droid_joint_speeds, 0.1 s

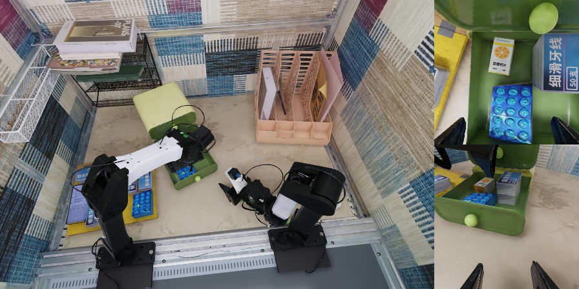R joints 53 94 3 71 13 3, 223 -75 66, 73 60 -33, 64 -77 0, 49. L joints -46 107 83 -59 -28 -69, 310 92 111, 39 25 -89, 42 -90 -7, 90. Camera -150 -21 901, 55 -3 -84, -10 -100 -2

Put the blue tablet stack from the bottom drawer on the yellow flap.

[-0.05, -0.02, -0.01, -0.06, -0.13, -0.05, 0.45, -0.03, 0.04, 0.03, 0.03, 0.01, 0.04, 0.00]
